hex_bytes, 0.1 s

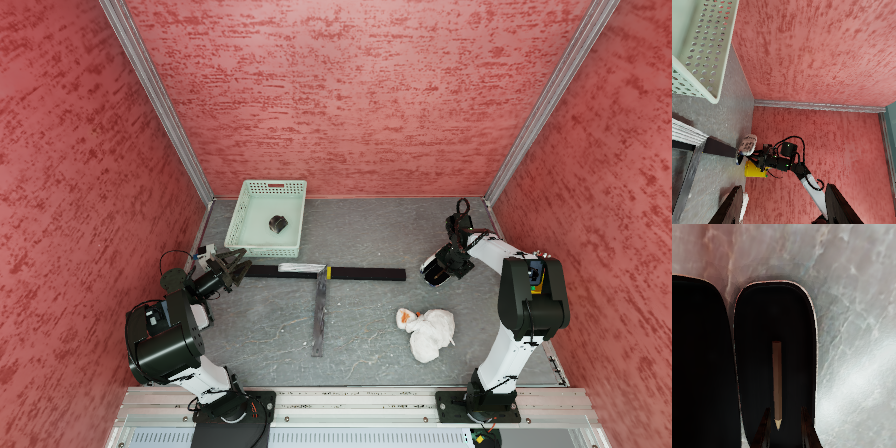R 363 851 503, 9 97 22, 61 12 -78, 20. L -258 710 454, 72 0 69, -1 -100 1, 54. Camera 899, 0 78 63, 100 0 0

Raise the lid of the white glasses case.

7E77E6853800800800C998008008008008008006A8
